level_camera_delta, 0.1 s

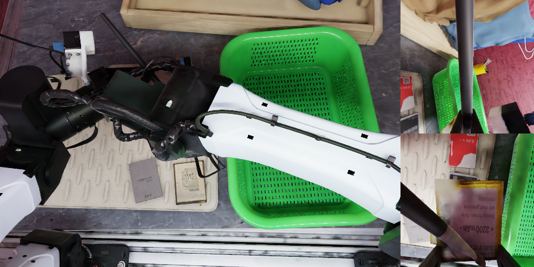R -55 570 201, -1 96 26, 99 -2 13, 61. L -136 517 296, 78 19 59, 37 -91 -19, 10. Camera 705, -8 94 34, 100 8 0

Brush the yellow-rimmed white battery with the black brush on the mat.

R502498499499500500489 L500499498499500499490
